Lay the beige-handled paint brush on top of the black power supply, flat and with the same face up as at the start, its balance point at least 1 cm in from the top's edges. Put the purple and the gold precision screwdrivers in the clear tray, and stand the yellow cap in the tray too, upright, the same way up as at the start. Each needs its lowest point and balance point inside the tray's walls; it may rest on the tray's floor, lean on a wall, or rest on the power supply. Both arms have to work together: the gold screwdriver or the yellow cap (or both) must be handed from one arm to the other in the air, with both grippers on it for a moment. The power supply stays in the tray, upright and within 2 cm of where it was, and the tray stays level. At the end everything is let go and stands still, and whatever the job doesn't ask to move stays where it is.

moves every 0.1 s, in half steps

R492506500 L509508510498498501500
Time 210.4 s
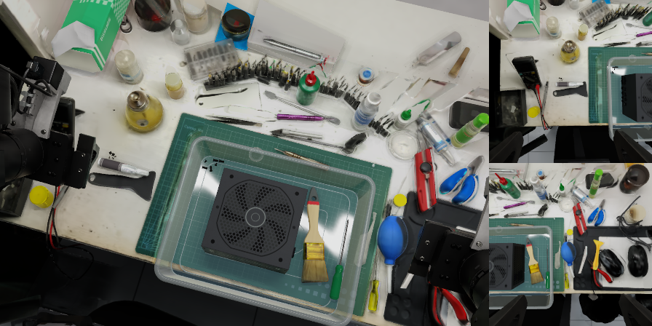C573 R569666275511587548596502473092 L436670309513589543596499474092

R484512500 L520518519499494502500
R473530507497498503488 L543526536
R465536516499496502488 L559530550504494501500
R469526517502496501493 L549520551508492500500
R470530519505498503491 L553522548510502497492
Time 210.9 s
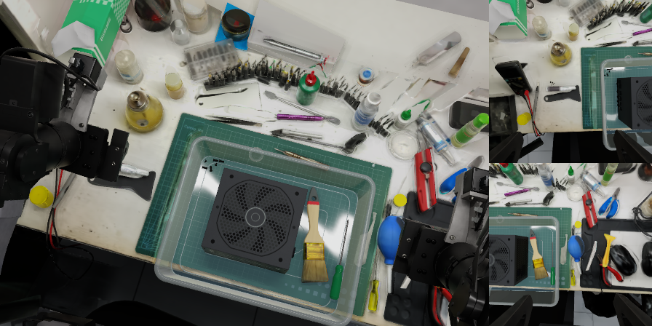C573 R564675276507590543597504477081 L445675312512591540596500472092

R468534521505498503491 L558522546510512497492
R462544521501496504495 L572530544508522498495
R472528518 L560522537505520496500
R475534521503498503492 L558526538506522498492
R472546526500498506492 L563528541508528500492
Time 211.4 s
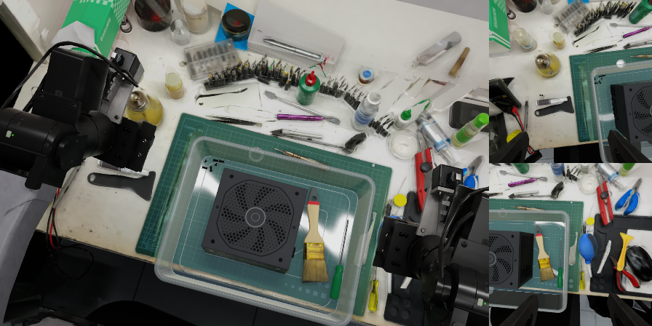C573 R557685279501592540598507480067 L456681318516590540592500462079

R464564528496496507500 L578538541506536500500
R473546524497498505500 L561528533506530500500
R472546526498498507494 L564522538508530498492
R468548525498498509494 L572516542512534497492
R459556524496496509500 L584516548512540497500
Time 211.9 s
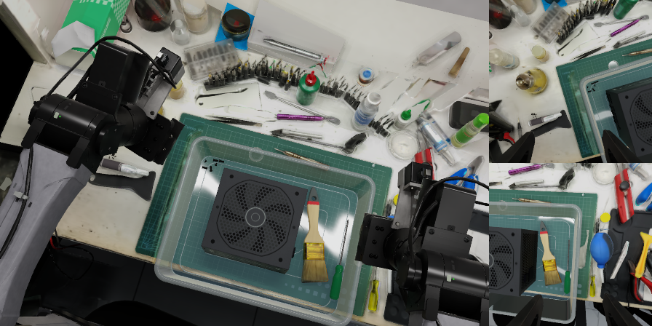C573 R551695282497593536598510482060 L466689324521591537584503446069

R457560524494494510493 L590524548512544497492
R459558526494494510493 L590520550512544497492
R461554525497496511500 L588512548513544494500
R461554523497496511494 L590512550515546494492
R458554522497496511494 L590518548513548494492
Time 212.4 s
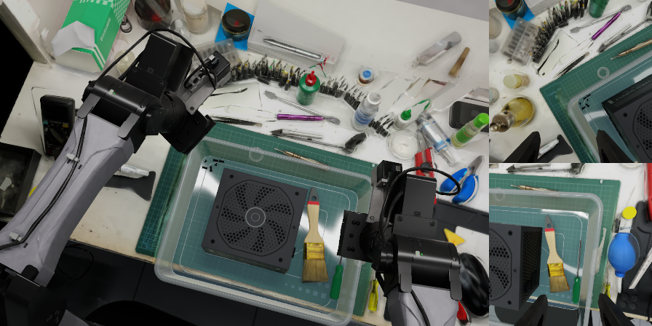C573 R545707285493595531598512485050 L480699330526591531569505427056

R460550519497496511500 L586518543511546495500
R462550519495494512495 L588522542511546495492
R461550517495494512495 L588524540511548495492
R465546516494496510500 L580518536511544495500
R462548513494494510495 L579526532508548498492
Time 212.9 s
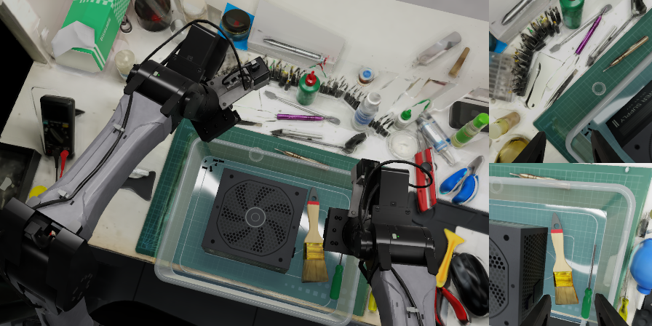C573 R540716287489596527598515488043 L492708337531592525549507413045

R462548513495494512495 L580536526502552499492
R469538508494496510500 L567526519501544498500
R471536508494496510500 L565536511498546501492
R474532509494496510500 L564540507498548501492
R475528507496496509500 L556530507498542501500
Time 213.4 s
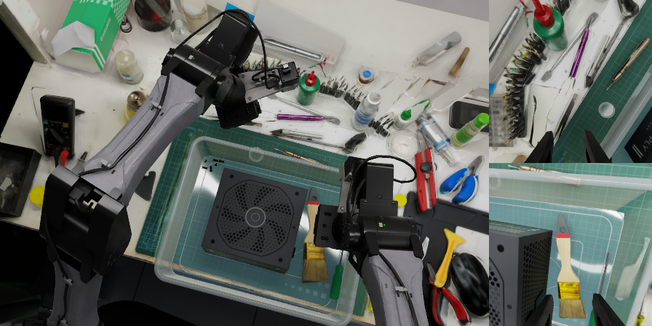C573 R537722290486596524598517490040 L503716344535592519526510404032

R478526504496498507500 L554540500496544501492
R482522503 L548542495494544502492
R482520503 L546538496494542502500
R484520500 L542540493494534502500
R484516496 L532536489492524500500
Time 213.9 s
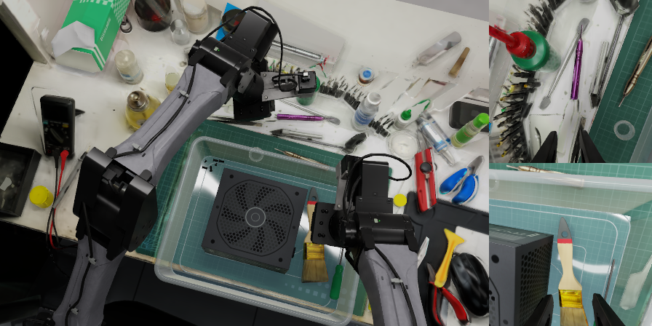C573 R536724291485596525598518490040 L511724347536592514506513401024

R484514496 L527532486492518500500
R484514494495500504500 L524528489494514500500
R484514494495498504500 L522524488493512498500
R486516494495498504500 L522520490493512498500
R490516492495500504500 L522520490495510497500
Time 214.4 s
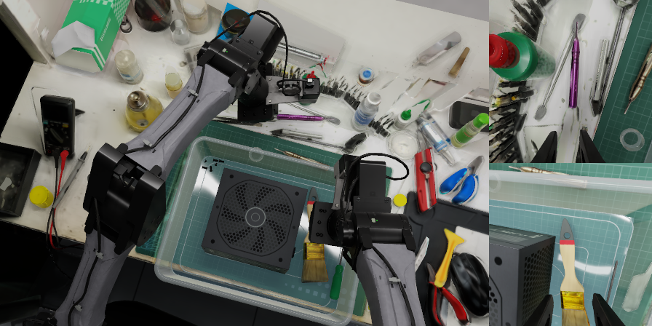C573 R535725291485596525598518490040 L512728348536593512501512401024

R490516492495500504500 L523520492495510497500
R490514492495500504500 L522522490493510498500
R490512494 L522520490493510498500
R493506496 L520516490495508497500
R493502498 L517508487495508497500
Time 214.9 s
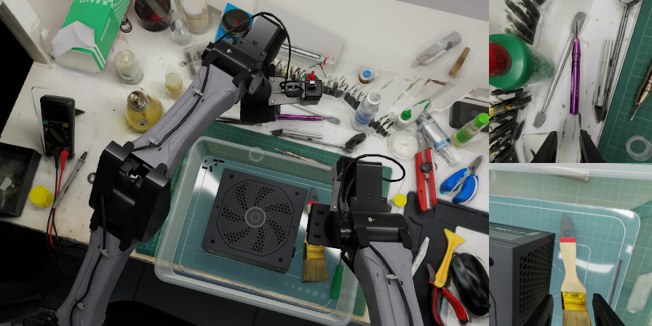C573 R534727291484596523598518489040 L514731348535593511499512401024

R496500499 L515504488495508497500
L515504488495506497500
L515504488495506497500
L513504486493506498500
L508504490493504498500
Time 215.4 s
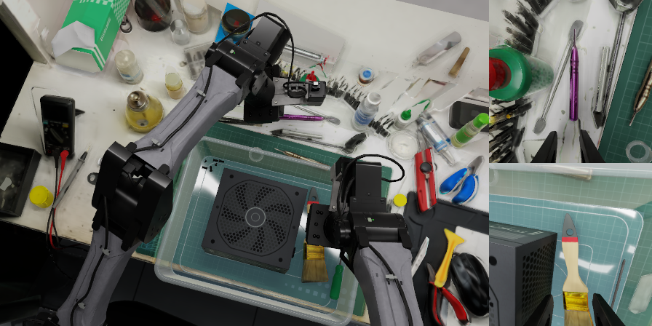C573 R534727291484596523598519489040 L516731348537592511497512401024

L502504491
L496504493
L495502495
L496502499
L496502499
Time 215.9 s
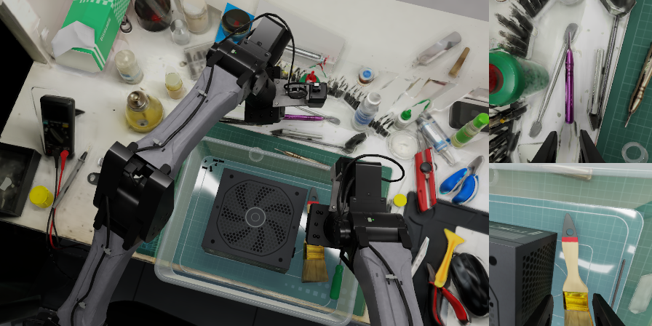C573 R534727291484596523598519489040 L516731347538592508496510401024

L496502501
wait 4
R500502500504502501500 L501526502503498503495
R499504502510504499500 L505550503504498507495
R499502502510504499500 L504548501502498508500
R498508507508504500500 L518534512509498502500
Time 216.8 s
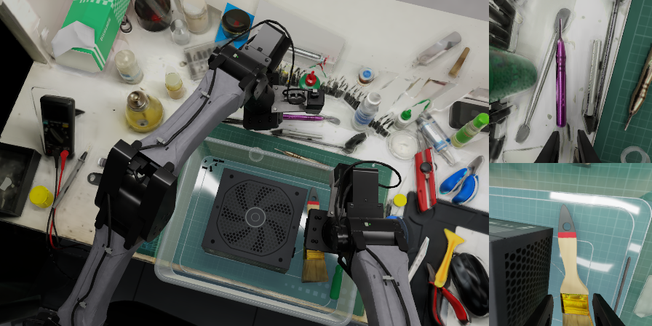C573 R533730289483596522597519488040 L515736345535593505496507400020

R497512513506504498500 L528520517512498499500
R499518511 L530514519512498497500
R496524509 L528520517510498497500
R498528509 L526522518508498498500
R501522510 L521516517507496496500
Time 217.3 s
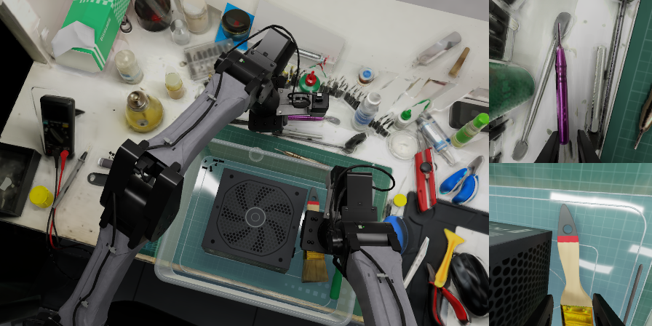C573 R532734289483596523597520488040 L518739346536593506494509401020

R501516512 L520514513508496498500
R501514512 L521504515507496496500
R501514510 L520506513507496496500
R502518506499502498500 L518508512506496498500
R504518505 L518510512505496496500
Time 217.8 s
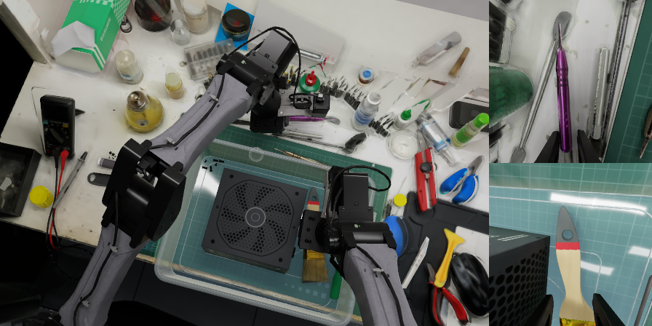C573 R532737290483596524597520487040 L519740346536593506494509401020

R504516505 L518510512506498498500
R503510503 L518510512506498498500
R504504505 L518510512506498498500
R503504503 L517510510506498498500
R502504501 L515510510506498498500
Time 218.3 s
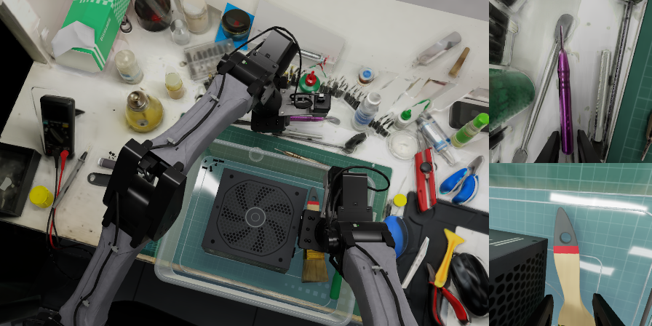C573 R532739291483596524597520487040 L519740347537593507494510401020

R502504501 L513510509
R502504501 L508510506
R504504501 L503510503
R504504499 L499510502
R502504499 L496510499
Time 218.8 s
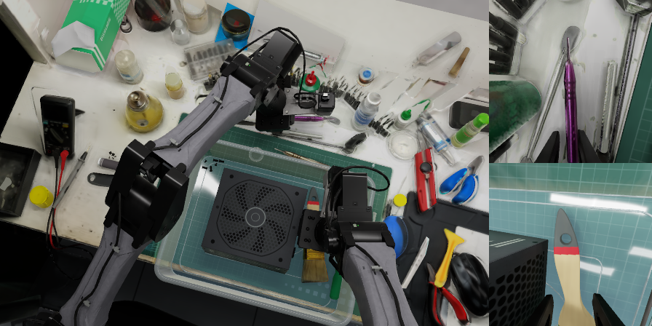C573 R532739291483596524597520487040 L522740348539592510495512401020

L494510500
L494510500
L493510498
L493510498
L493510498
L493510498
R502502499498498499479 L493510498499498502481
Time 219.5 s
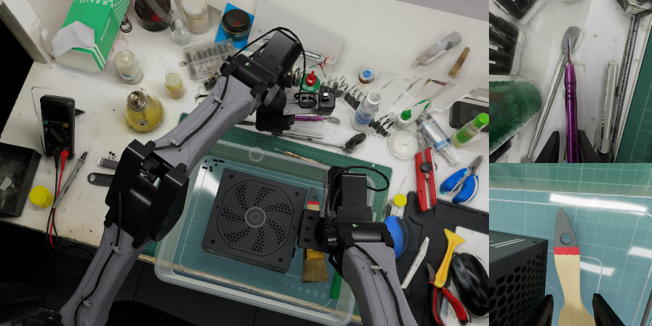C573 R532739291483596524597520487040 L522740348539592510495513401020

R502502499498498499479 L493510498499498502481
R499502498498498501487 L493510498499500502491
R499502498498500501488 L491510496497500503491
R499502498498500501488 L490510494497500503491
R504476499501500502490 L489488491
R508450500501500504490 L486468485495500504491
R509426487 L483454482493500506491
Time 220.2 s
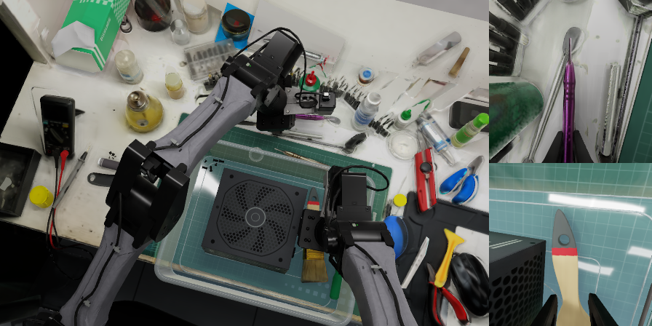C573 R532738291484596523597519486032 L522740348539592510496513401010

R508402475499500504490 L483440482495500505491
R510380470502500506490 L482436480491500507491
R512368468502500506490 L487434483493500504491
R511376466 L492434488492500502491
R503364460499498502490 L485418492493486498491
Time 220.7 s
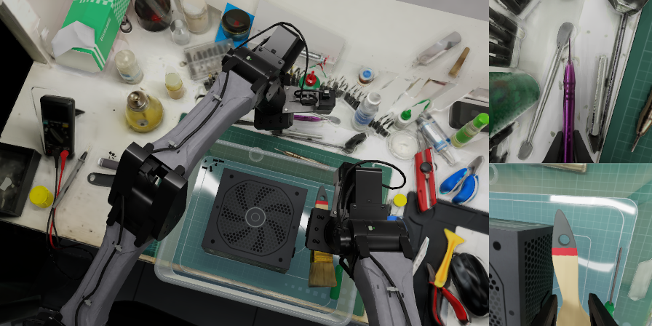C573 R534723287485596523597519485032 L520736346534594507496509400010

R496350455500500500490 L481400497496472495491
R471364477502502499490 L473396501498464492491
R451390495502506499490 L471384508503462487491
R440426500500508500490 L471374508506466486491
R439456513501510502490 L469366508510468485491
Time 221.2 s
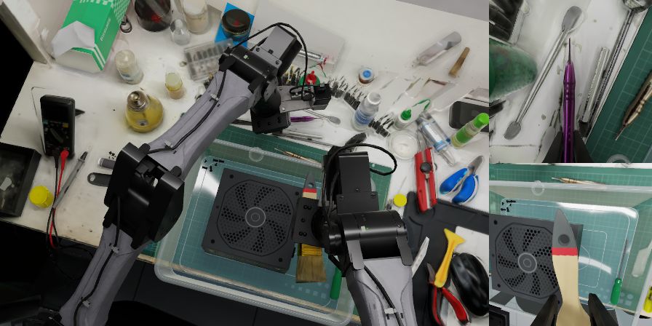C573 R525705289484595525597520487032 L516735344530595505514501401010

R443478526502512501490 L468364511512470482491
R440486537505512503490 L466372505510470485491
R459480532509510502490 L478384512512478484491
R458484543513510503490 L475384509512476484491
R456486545515510502490 L470386504512476484491
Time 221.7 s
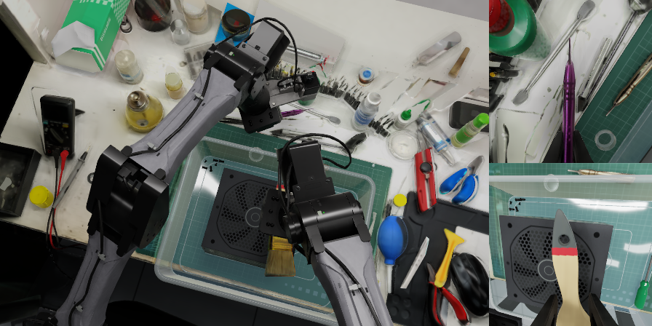C573 R514709291485596522597519483032 L510729342528596507528498404010

R458488545513506503490 L471386502512478484491
R470496535511506503490 L478382510516480483491
R487498527511506503490 L487384512518482483491
R491500521511506501490 L488394509516484483491
R493506512506504500490 L489398507515486486491
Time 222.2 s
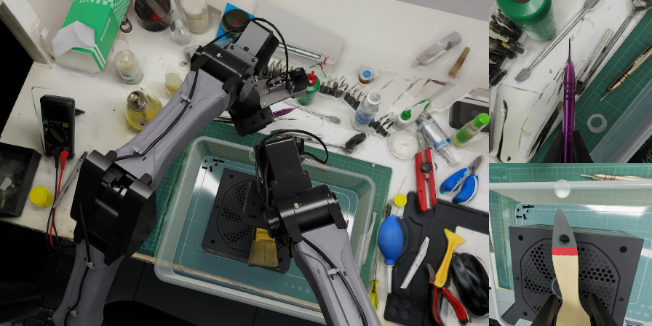C573 R509712295485596524596520482032 L506726340527596508537497407010

R495512505 L492400510517488485491
R499510504 L492400510517490485491
R501508504 L492400508517490485491
R501506504 L492398508517490485491
R501506504 L492398508517492485491
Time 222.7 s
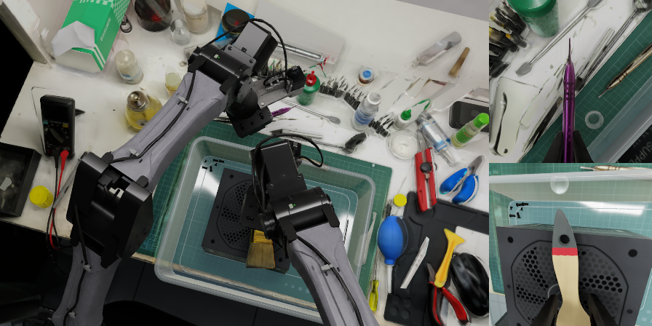C573 R508717295485596523596519481032 L505725340527596508542496409010

R501506504504500499490 L492398508517492485491
R501500504 L494400508517492485491
R501496504 L494404508517494485491
R502496501 L494406510517496487491
R502496499 L494408510517496487491
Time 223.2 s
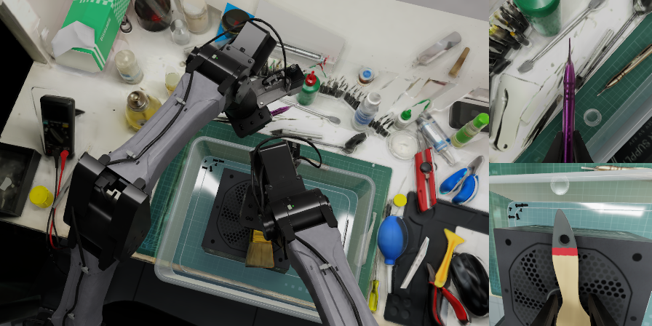C573 R508718295485596524596519481032 L505723339527596509544496410010

R504496499 L497408511517496487491
R504494499 L497408511517498485491
R504496499 L496412509517498487491
R504494499 L498426509513498488491
R504494499 L503450503508500492491
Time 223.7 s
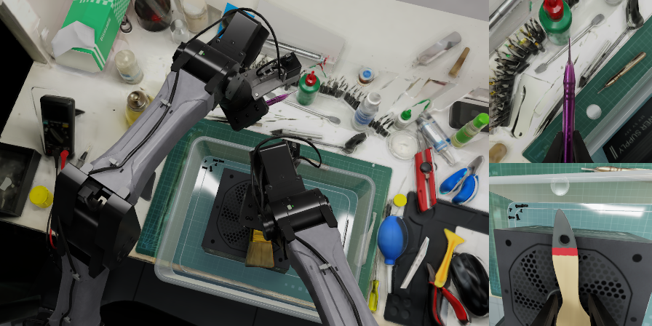C573 R508718295485596524596519481032 L503713341531594516546500411010

R503496497 L506478500503502495491
R501496498 L508494500
R501496498 L508498500
R501496498 L506500498
R501496498 L503504497
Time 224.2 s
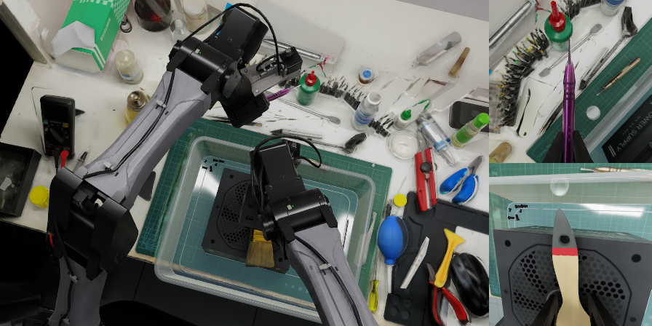C573 R508718295486596524596519481032 L504711341533593518546501411010

R501496498 L501508496
R501496498 L501508496
R501496498 L499508498
R501496498 L499508498
R501496498 L499508498
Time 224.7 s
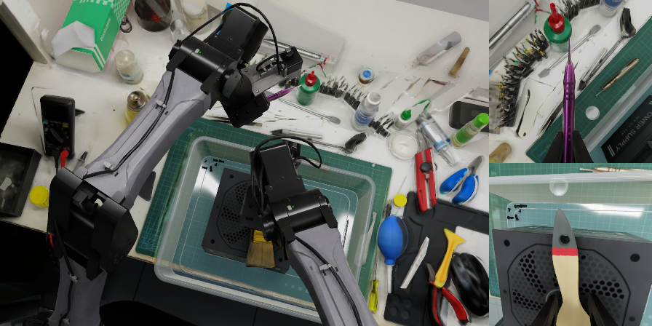C573 R508718295486596524596519481032 L504710341533593517546500411010

R499496498 L499510498
R499496498 L499510498
R500496500 L499510498
R500496500 L500510500
R500496500 L500510500
R500496500 L500508500
R498496501 L500508500
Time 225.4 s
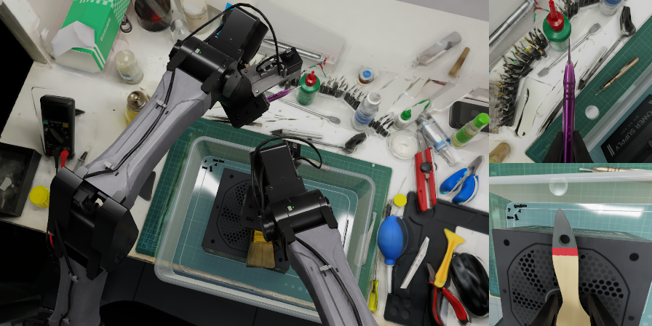C573 R508718295486596524596519481032 L504711341533593517546500411010

R498496501 L498506501
hold
hold
R499496502
R499498502501500502518
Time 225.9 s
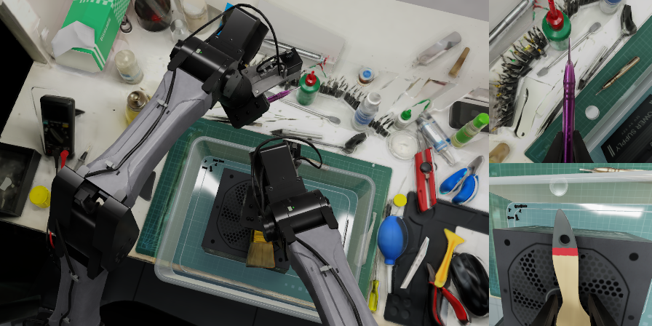C573 R508718295486596524596519481033 L504711341533593516546500411010

R499498502501500502518
R499498502501500502513
hold
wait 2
R506468498501502502500
R509440493502502506500
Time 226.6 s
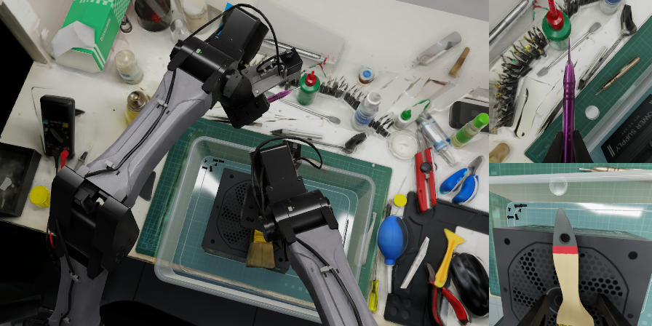C573 R508717295486596524596519481048 L504711341533593516546500411010

R507440496502502506500
R518436497504496505500
R529444494499492502500
R553454498500482500500 L517498493503498497491
R569458504504476499500 L536492486505494496491
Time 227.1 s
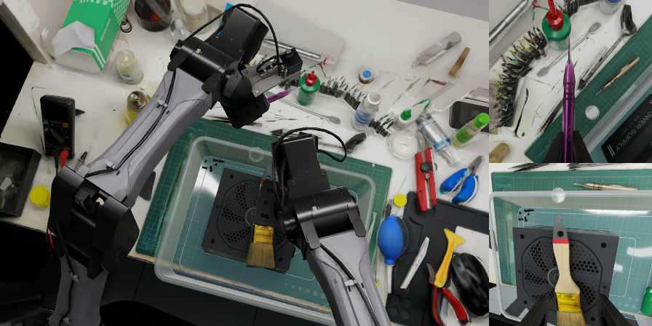C573 R515706295484595526596521482048 L504712341533593516546499411010

R557470503504476501500 L534492489505494495491
R557486505502474499496 L546484477506484492491
R558500507500474500500 L546480471506472492491
R558506507498476501500 L542474470508466492491
R565504509500478500500 L545454461511462489491
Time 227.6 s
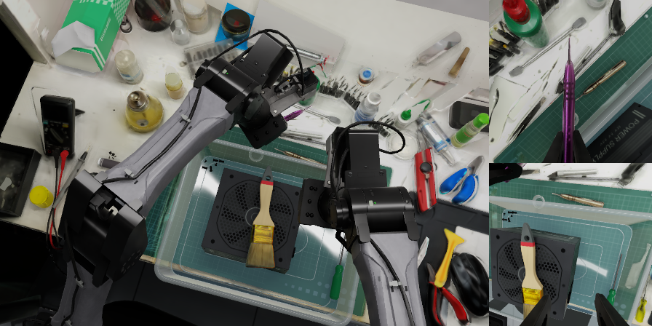C573 R530704295484595526598519491045 L511717332530595513552495415010

R561502510500478500500 L547438454515460486491
R559502511500478500500 L546436450514458484491
R559504513499478502500 L547444446514458484491
R557510511497478503500 L545452446512458484491
R557516511497478503500 L543458445510456485491
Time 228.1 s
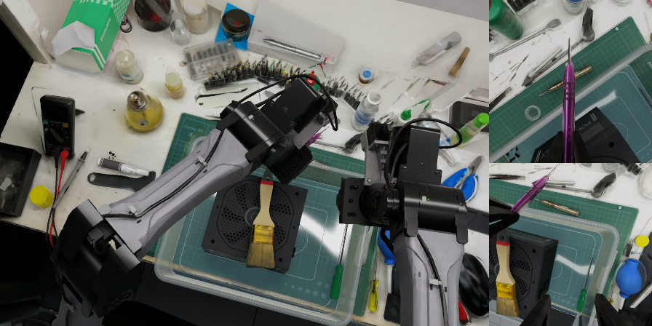C573 R544701296484595527598518498045 L520714317529594518566494425010

R536516509495482504500 L531458471511464487491
R536516509497482503494 L533460468512464484491
R540514510497482503494 L534462464512460484491
R553514510497484505500 L538464448512458484491
R540516510495486505500 L535460461512468484491
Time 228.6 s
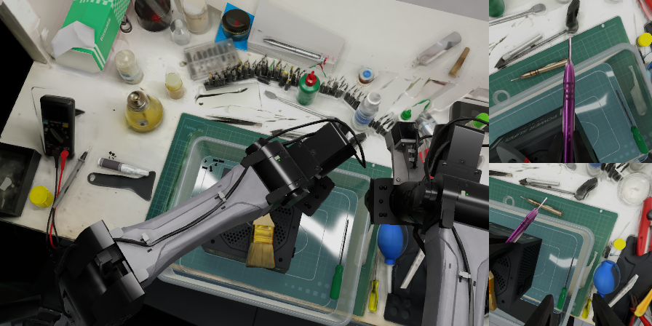C573 R555701297484595527599516504040 L527715304526594521577494436010

R533516507495486505500 L534472466510466485491
R531516508495484505500 L531486471511460487491
R540516510497484505500 L536500463509456489491
R538518508497488505500 L534500466509464489491
R535518507495486505500 L538514465507464488491
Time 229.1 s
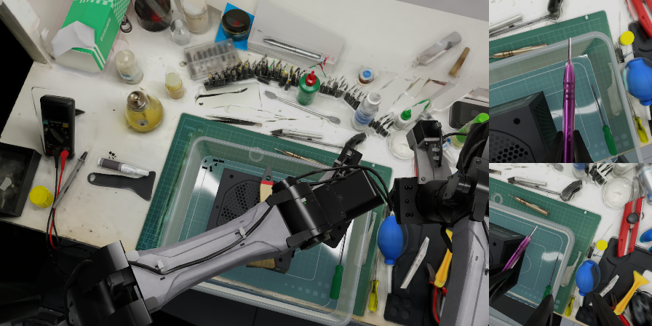C573 R563701297484595527599515509040 L534716293524594525585491448010

R538518508495486505500 L537530467507458488491
R538518510498486507500 L536538472508458490491
R541520507496486507495 L538556471506460490491
R543520505496484507495 L535566478506462490491
R541518507498484507500 L525570491506464492491
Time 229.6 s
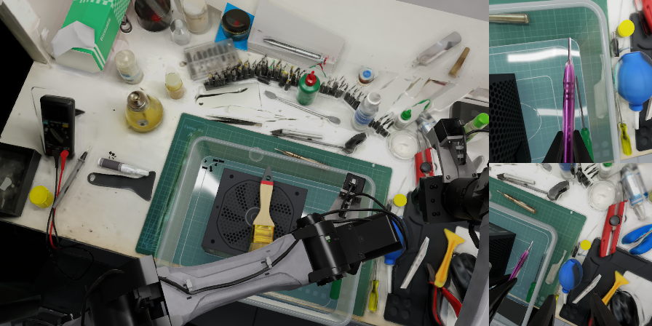C573 R573700298484595527598513514035 L539725284522594527593489464010

R539520506498484507500 L521570500508468492491
R530522504496482507500 L517560508510476491491
R526522505496482507500 L516554512511482493491
R519524503496482507500 L516544512511488493491
R517522502496484509500 L514542513511490493491
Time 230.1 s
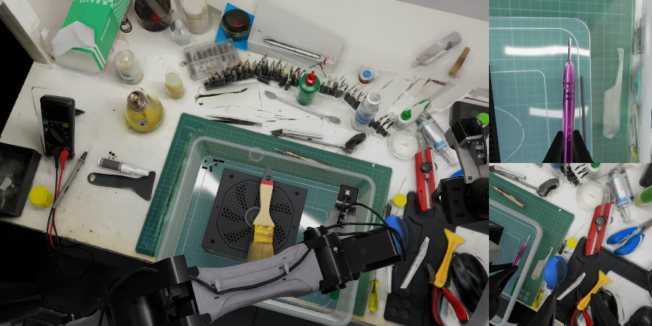C573 R580700298484595526597511521035 L541736283520594528595488472010

R513522503496486509495 L509538510511492495491
R511522503496488509495 L508534508512492497491
R505524503496490509500 L507524509510492497491
R501524504496492509500 L502524506508494500491
R500524506497494511500 L497524505506494500514
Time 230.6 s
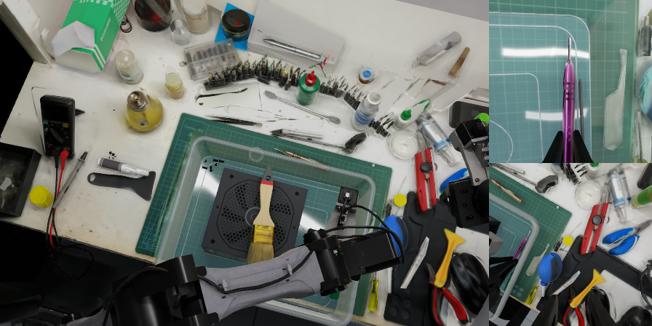C573 R582700297483595526596510525031 L542739284521593530595487473011

R498524507495496512500 L495522505507494502509
R498524507495498512500 L495522504507494502506
R498524507495498512500 L494522502505494503500
R497522503496498509500 L494522502505494503500
R498512501497498505500 L494520502505496503500
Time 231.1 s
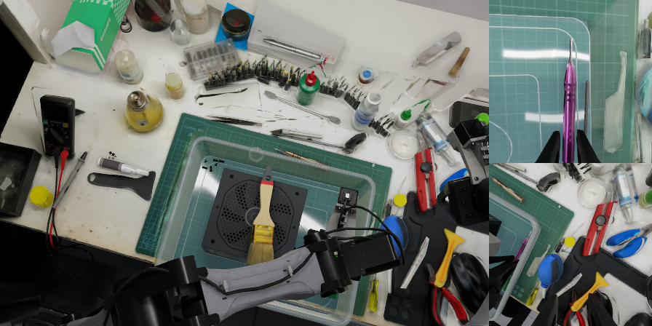C573 R582703298479595524596514526031 L542739284521592532596487474018

L494520502
R485496506501494502500 L491492507502496499500
R473492514499490502500 L491462513
R471492514498490501500 L489454513499494498500
R457496524500480500500 L482426509498496501500
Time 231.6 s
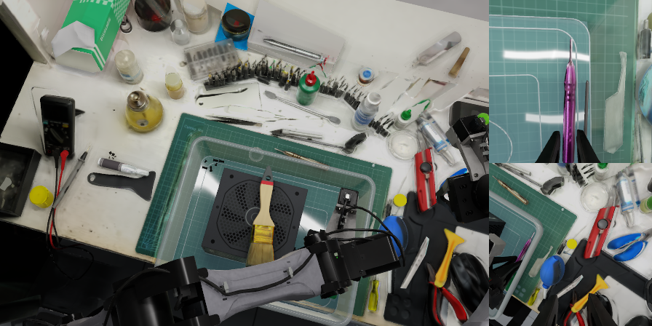C573 R581701300478595524595515529031 L542739284520592532596488474018

R443500532502468499500 L478396504
R452500528502472499500 L483394505497498497500
R452504528502472499500 L478374510500498492500
R451506526502472499500 L472364512500498492500
R444508532502470499500 L464358514500498494500
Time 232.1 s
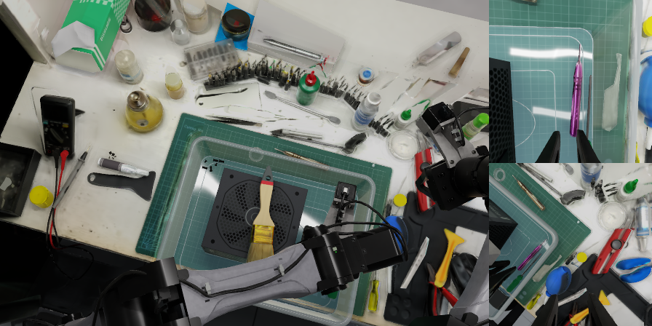C573 R572701305474594521588514545031 L538729284518594531596490475018

R437512536502468499500 L448364514502500493500
R435514536502468499500 L429374513
R441514533501470498500 L420392510501504498500
R440514531501470498495 L407414509499512502500
R442514530501472498495 L400432507498522507500
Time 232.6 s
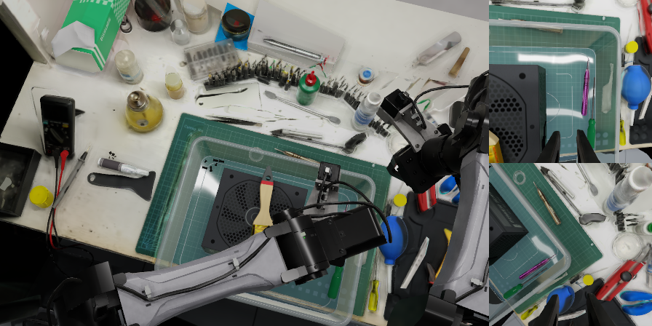C573 R561704313471594518578513561028 L529712287521593531596487474018

R441516529502472499500 L396440506498528509500
R443518528500472500500 L396444506498534507507
R443520526500472500500 L397446503500538506507
R445520526500472500500 L399454503498540507500
R444520522500472500500 L399460501498544507500
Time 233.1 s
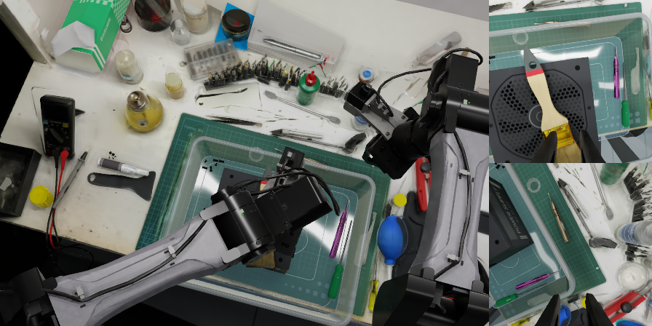C573 R553706318469594514568512573027 L512708290520594526592492461025

R446520521500474500500 L398466499498546509500
R450520520500476500500 L403470495498546507500
R451522518499476498500 L405474495498546507507
R451522518499474498500 L403478494498548507507
R454522513499476498500 L409480492498546507500
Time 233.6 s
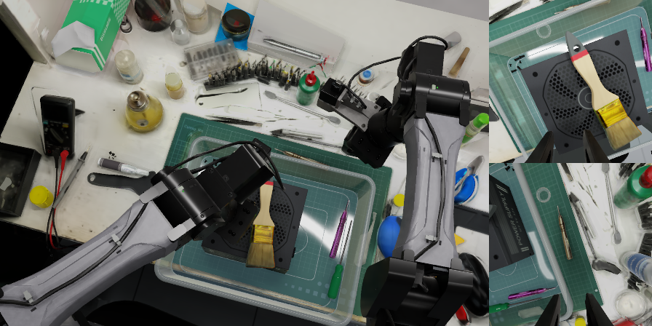C573 R543710324467594511555510583027 L493706294519596519580496441031

R456524512499476498500 L408480490500548506505
R459526509499476498500 L408482490500548506505
R461524511500478500500 L410486489497546505500
R463526508500478500500 L408488490497546505500
R463526508500478500500 L408490488497548505500
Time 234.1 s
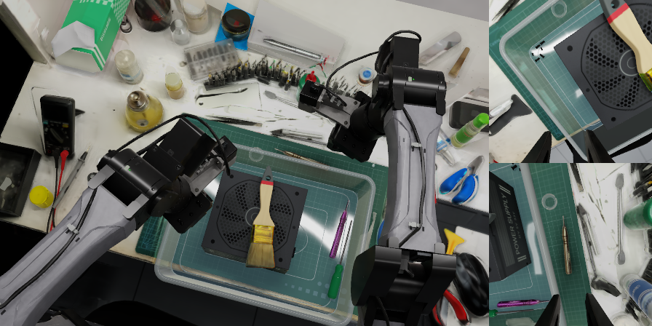C573 R538714326466594507543509590027 L476707297516598514566499425036

R465524508499480498500 L411490487497548505500
R465524508499480498495 L413496486497548505507
R468526505499480498495 L415502486493548506507
R469526502498480499500 L417508484492548508500
R474526505499482498500 L415506486494546508505
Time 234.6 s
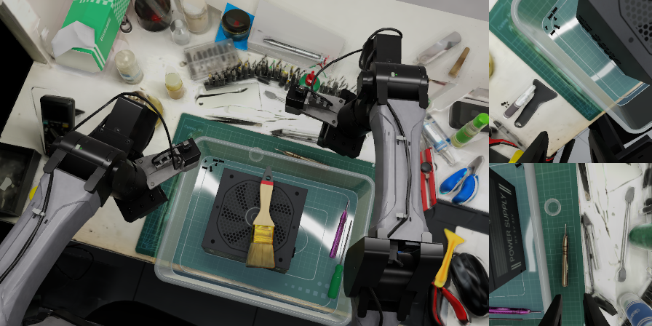C573 R534718329466594505533507594022 L458710300513599508549501413043

R475526509502484499500 L415508486494546510505
R475526509504484499500 L411510485492546510500
R478520510504486499500 L437504482492536508500
R479530506501488498500 L434508485492536508500
R480538503499488496500 L427510491494538510500
